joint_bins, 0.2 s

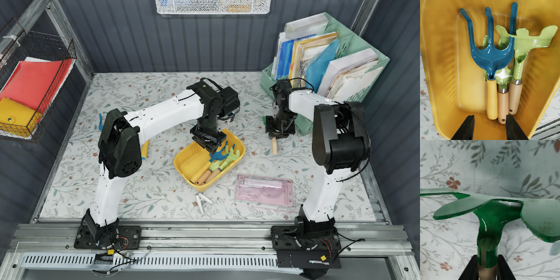R joints 8 106 71 -47 -3 10, 354 -249 44, 12 7 -99, -5 -100 -7, 16. L joints -50 122 111 -80 -1 -9, 259 -9 114, 0 0 -100, -66 -75 0, 32. Camera -196 -37 840, 56 3 -83, 1 -100 -3

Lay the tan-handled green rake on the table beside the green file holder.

128 132 123 137 128 129 0 129 127 127 128 128 127 91
